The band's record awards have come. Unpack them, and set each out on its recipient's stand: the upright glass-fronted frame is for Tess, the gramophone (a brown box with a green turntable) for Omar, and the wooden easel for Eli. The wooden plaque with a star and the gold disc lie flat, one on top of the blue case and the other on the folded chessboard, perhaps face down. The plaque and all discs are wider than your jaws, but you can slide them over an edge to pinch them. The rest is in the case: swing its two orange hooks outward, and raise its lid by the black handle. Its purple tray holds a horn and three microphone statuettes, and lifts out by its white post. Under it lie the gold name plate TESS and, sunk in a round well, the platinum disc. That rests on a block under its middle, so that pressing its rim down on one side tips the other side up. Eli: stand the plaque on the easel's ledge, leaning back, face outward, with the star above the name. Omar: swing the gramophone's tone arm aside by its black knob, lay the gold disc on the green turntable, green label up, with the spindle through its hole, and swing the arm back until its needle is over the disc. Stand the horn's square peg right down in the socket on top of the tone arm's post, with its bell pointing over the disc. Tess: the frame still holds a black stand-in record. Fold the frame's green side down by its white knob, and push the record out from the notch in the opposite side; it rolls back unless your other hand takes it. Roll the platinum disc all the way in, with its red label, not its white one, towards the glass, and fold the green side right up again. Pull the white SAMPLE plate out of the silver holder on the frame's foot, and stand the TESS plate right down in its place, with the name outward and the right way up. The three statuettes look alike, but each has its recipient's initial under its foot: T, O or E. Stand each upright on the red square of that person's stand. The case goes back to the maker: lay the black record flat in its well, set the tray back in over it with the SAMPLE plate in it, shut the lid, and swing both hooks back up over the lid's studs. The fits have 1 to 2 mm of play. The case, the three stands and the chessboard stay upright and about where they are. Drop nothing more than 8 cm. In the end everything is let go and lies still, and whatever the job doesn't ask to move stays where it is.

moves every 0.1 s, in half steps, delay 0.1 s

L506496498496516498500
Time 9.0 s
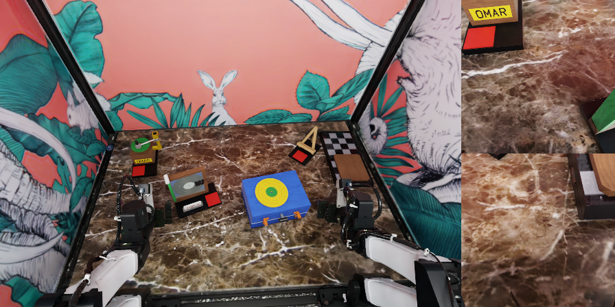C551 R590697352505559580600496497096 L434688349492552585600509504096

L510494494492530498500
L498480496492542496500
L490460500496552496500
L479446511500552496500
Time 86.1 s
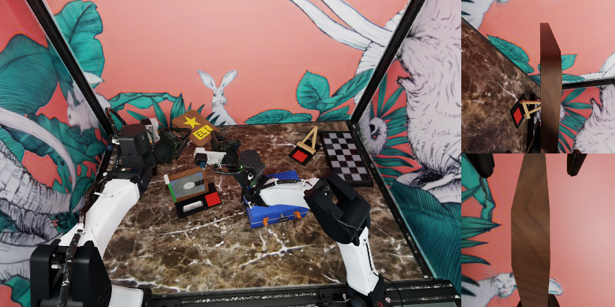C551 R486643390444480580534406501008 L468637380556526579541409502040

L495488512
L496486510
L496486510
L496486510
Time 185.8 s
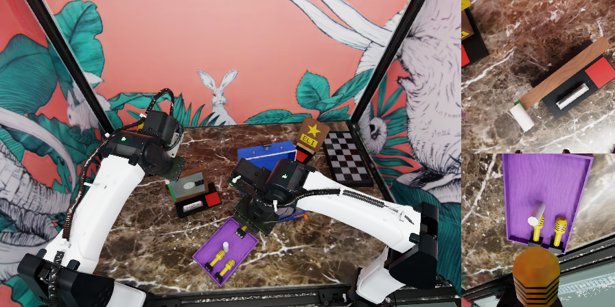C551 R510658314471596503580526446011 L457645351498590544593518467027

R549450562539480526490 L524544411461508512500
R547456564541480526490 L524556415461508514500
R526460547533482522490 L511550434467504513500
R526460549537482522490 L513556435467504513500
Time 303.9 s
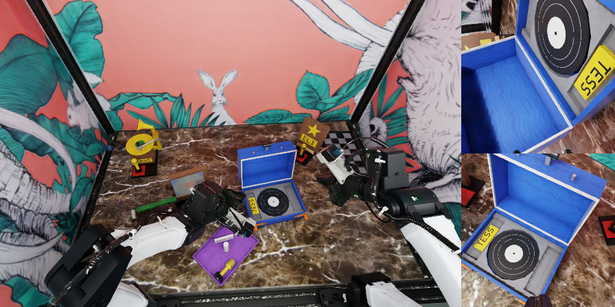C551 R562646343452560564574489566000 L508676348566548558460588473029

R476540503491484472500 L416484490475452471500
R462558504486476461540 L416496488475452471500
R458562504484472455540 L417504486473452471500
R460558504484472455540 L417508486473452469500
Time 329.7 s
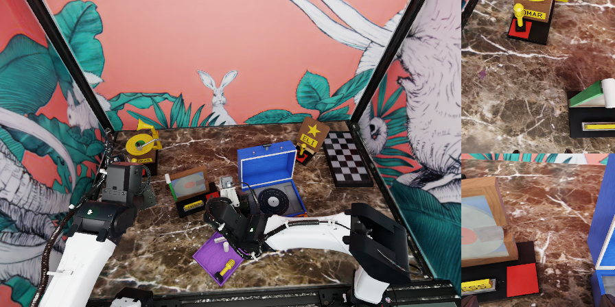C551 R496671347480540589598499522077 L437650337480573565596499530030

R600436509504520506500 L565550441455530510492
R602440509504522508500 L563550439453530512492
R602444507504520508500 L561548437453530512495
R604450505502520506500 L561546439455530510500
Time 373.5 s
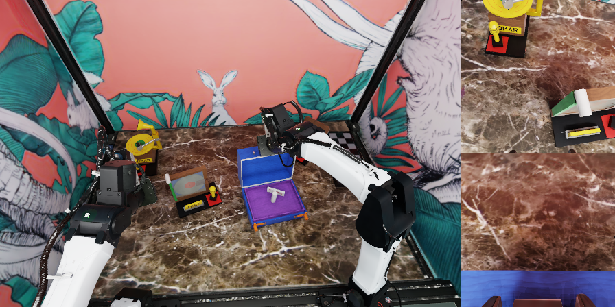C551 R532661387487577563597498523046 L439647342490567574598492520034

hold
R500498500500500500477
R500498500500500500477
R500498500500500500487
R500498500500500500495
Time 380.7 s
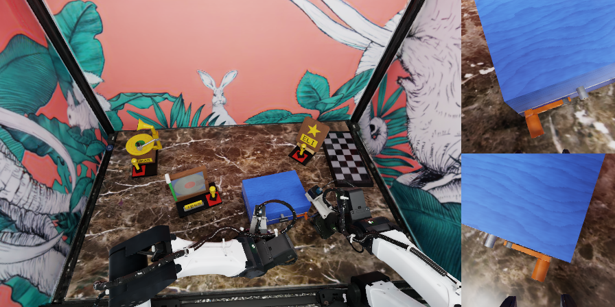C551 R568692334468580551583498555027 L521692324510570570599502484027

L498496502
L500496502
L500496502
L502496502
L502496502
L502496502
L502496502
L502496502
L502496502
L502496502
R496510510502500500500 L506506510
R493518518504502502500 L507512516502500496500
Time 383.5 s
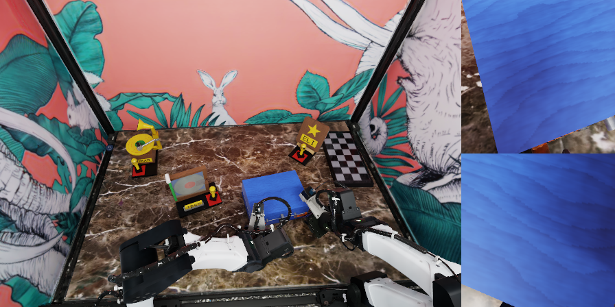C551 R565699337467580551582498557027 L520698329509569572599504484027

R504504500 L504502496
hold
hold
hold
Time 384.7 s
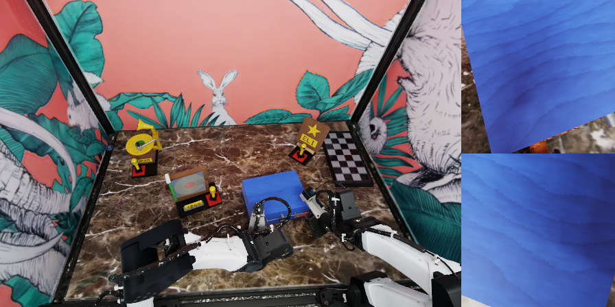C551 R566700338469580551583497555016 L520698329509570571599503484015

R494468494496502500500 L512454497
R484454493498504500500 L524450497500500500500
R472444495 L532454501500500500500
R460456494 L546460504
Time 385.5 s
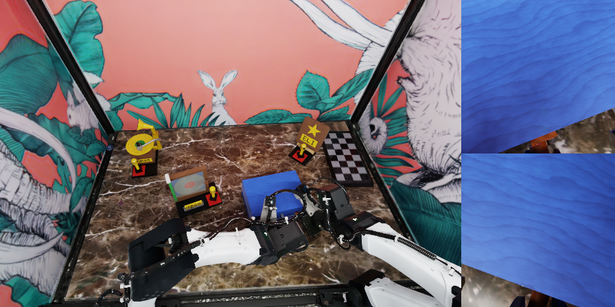C551 R558692336469580551584498554016 L528691331509571570599504484015

R492502498 L508506502
R492502498 L508504502
R490502498 L508504502
R490502498 L508506500
R492502498 L508506500
R492502498500496500514 L508504500500500498514
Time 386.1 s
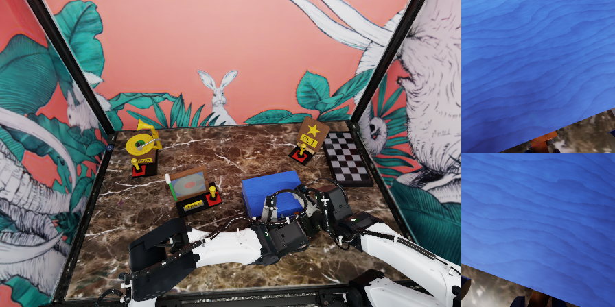C551 R558692336470580552584497554016 L528691331508570571599505484015

R492502498500496502511 L508504502500500496511
R492502498500496502506 L508502500500500496507
R496500500 L506488500
R496498502 L502484500
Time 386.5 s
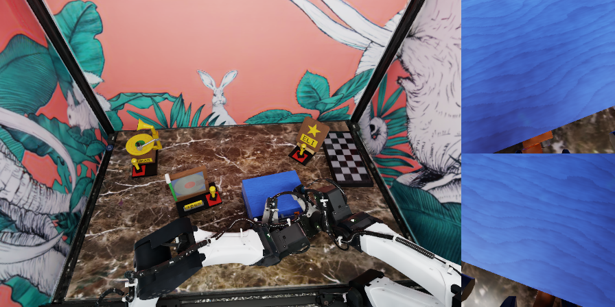C551 R557693335469580551584498555026 L529693331508571570599505484027

L500486502
R513482483496500496500 L493458488
R528466463490502494500 L485432473
R528458461490500496500 L485426469
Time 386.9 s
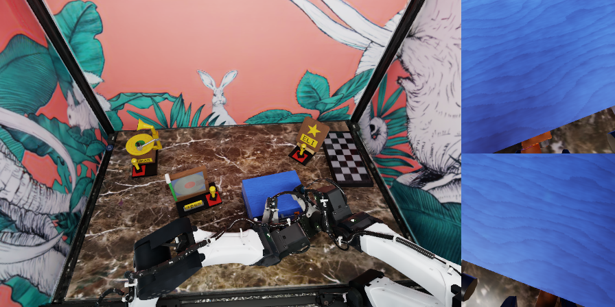C551 R557692334469581550583499555026 L529692330508571570599505484027

R519452469494496496500 L489432473
R525452473494494498540 L469448477502496502540
R535454474494494498540 L451462480502496508540
R537450478496494498536 L441466479502496510535
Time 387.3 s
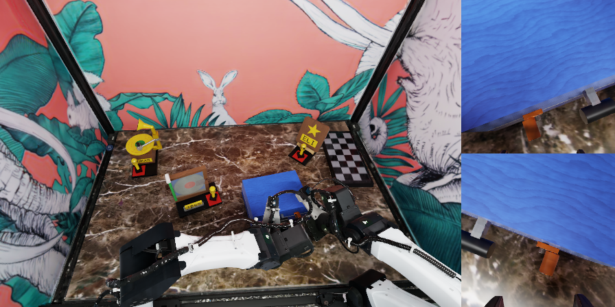C551 R560686330468582547583500556054 L529683326511571570598502483055

R525458479496492498515 L447474484502496510515
R524450495502496500508 L457474486502496506508
R530440509508502500500 L465472486502498504500
R526446511510504500500 L470478489
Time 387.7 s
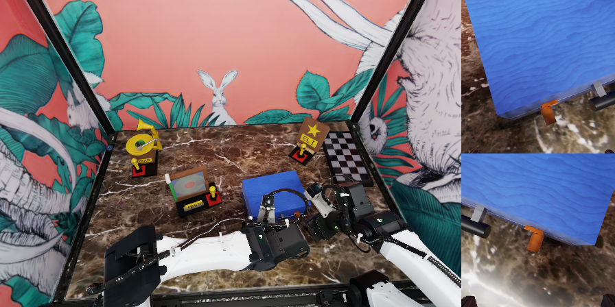C551 R565681329468582547583500556079 L525677324511571570599501483080

R512458507510500500500 L476484491
R504478496 L478498495504498506500
R504484496 L480504495502498508500
R504484498 L480504497502498506500
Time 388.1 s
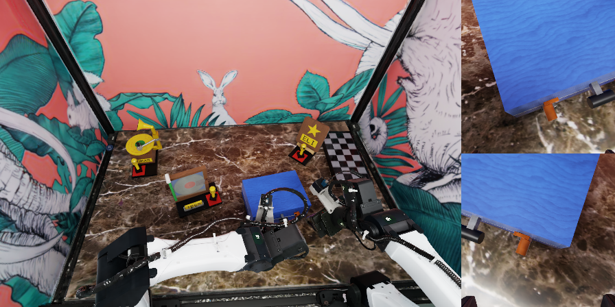C551 R566676330468580550584499555079 L524675323512571570598500483080

R504484498 L480502497504498506500
R504484500 L484502499504498504500
R502486502 L490496500
R502494502 L494494502
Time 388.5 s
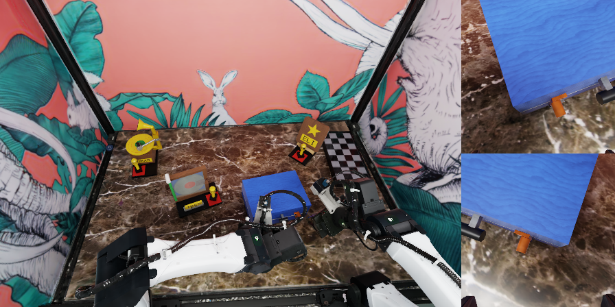C551 R567675330468580551583498555079 L522676322510571570598503483080

L498494502
hold
hold
hold
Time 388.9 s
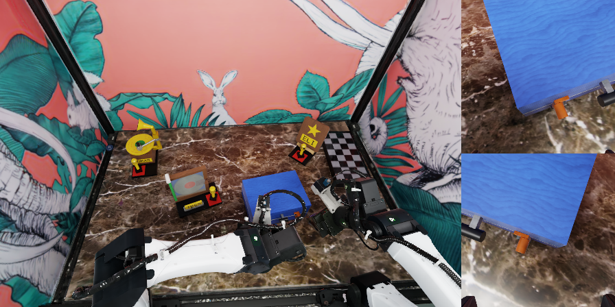C551 R567675330468580551583498555079 L521675323510570571599503484080

hold
hold
hold
hold
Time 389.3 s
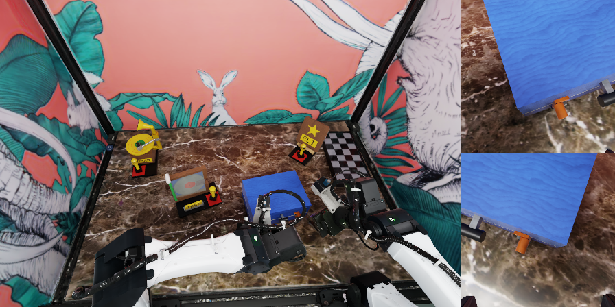C551 R567675330468580551583498555079 L521675323510570571599503484080

hold
hold
hold
hold
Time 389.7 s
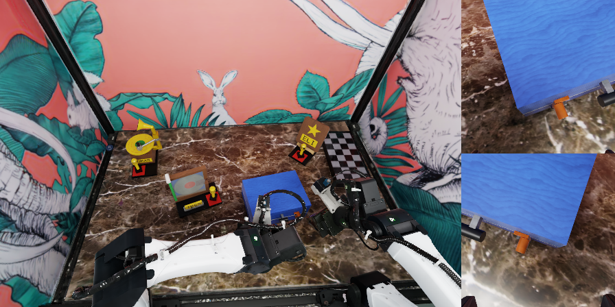C551 R567675330468580551583498555079 L521675323510570571599503484080

hold
hold
hold
hold
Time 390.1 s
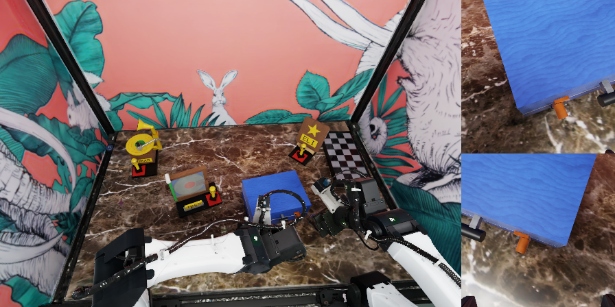C551 R567675330468580551583498555079 L521675323510570571599503484080

done
